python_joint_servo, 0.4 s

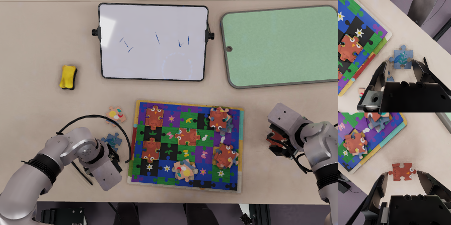R joints -73 -82 77 13 45 39 54, 283 -279 46, 17 22 -96, 76 -65 -1, 67. L joints -83 71 -99 7 -11 -33 -67, 214 164 16, -26 -16 -95, -58 82 2, 53. Camera 151 -1 859, 24 0 -97, -2 -100 -1
right.servo_j([-1.279, -1.426, 1.339, 0.219, 0.780, 0.684, 0.938])
right.gripper.move(0.067)
left.servo_j([-1.456, 1.242, -1.730, 0.116, -0.190, -0.582, -1.175])
left.gripper.move(0.053)

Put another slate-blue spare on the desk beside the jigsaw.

right.gripper.move(0.061)
left.servo_j([-1.455, 1.242, -1.732, 0.119, -0.190, -0.584, -1.174])
left.gripper.move(0.066)
